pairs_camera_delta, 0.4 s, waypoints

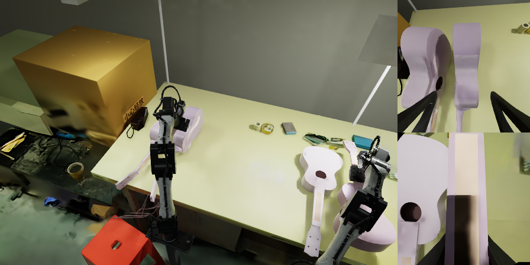R 763 219 1210, 18 33 93, 95 18 -25, 40. L -103 -47 1345, 24 11 96, 92 30 -26, 93. Camera 1136, 0 -71 -71

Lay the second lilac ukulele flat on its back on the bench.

R: position x=+5 y=+62 z=+57 rotation rx=-1.0 ry=+0.8 rz=+7.1 grip=-40 | L: position x=+2 y=+11 z=+11 rotation rx=-2.1 ry=+0.4 rz=-1.1 grip=+1
